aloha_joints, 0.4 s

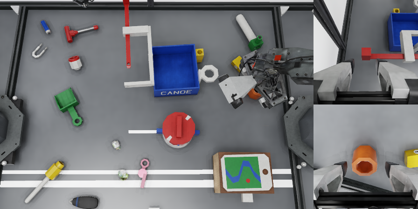R joints -29 -5 53 -12 51 -45, 123 -297 40, 8 -16 -98, 90 43 0, 64. L joints 57 9 10 -47 50 77, 335 102 206, 5 -71 -70, -100 -7 -1, 35. Camera -158 -16 821, 29 1 -96, 0 -100 -1
[0.989, 0.163, 0.174, -0.827, 0.875, 1.350, 0.54, -0.507, -0.096, 0.921, -0.205, 0.896, -0.789, 0.99]

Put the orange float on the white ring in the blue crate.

[0.989, 0.163, 0.174, -0.827, 0.875, 1.350, 0.52, -0.514, -0.056, 0.943, -0.217, 0.846, -0.778, 0.99]
